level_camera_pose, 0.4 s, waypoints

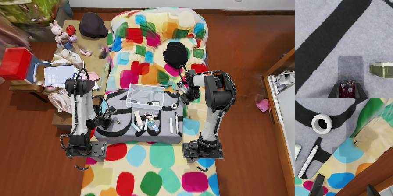R 255 1000 500, 0 100 -1, 83 0 56, 53. L -251 1110 414, 41 84 36, 71 -4 -71, 19. Camera 1132, 0 88 47, 100 1 0
R564750375500600499583500556053 L437777354541584536571496429019

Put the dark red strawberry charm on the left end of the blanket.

R564750375499600499583501556054 L437777356541582539570500428000
